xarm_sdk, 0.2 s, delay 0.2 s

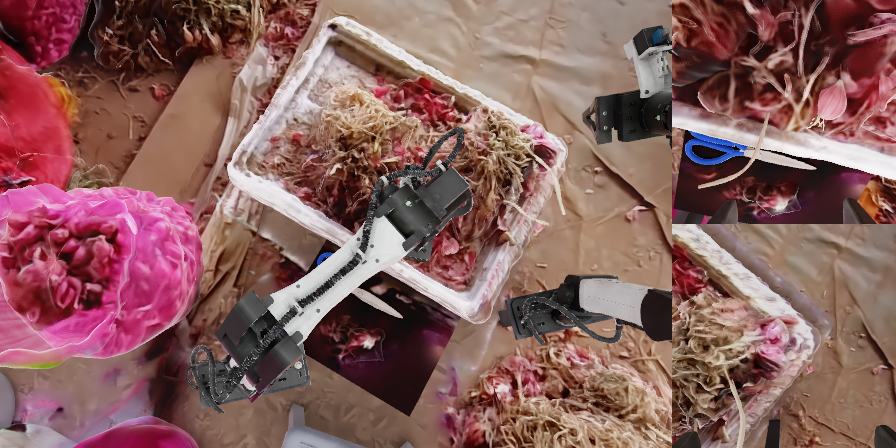R 275 -353 648, 46 0 -89, -1 -100 0, 94. L 173 4 499, 8 -7 -99, -40 -92 3, 57. Camera 16 151 1391, 23 -5 -97, -20 -98 1
right.set_servo_cartesian([275.0, -352.9, 647.5, 180.0, -27.5, -0.5])
right.set_gripper_position(850)
left.set_servo_cartesian([173.2, 3.6, 499.4, 178.1, -5.9, -23.3])
left.set_gripper_position(513)

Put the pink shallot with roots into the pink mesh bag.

right.set_servo_cartesian([275.0, -352.8, 647.6, 180.0, -27.5, -0.5])
left.set_servo_cartesian([171.6, -48.0, 475.4, 180.4, -5.6, -35.6])
left.set_gripper_position(519)
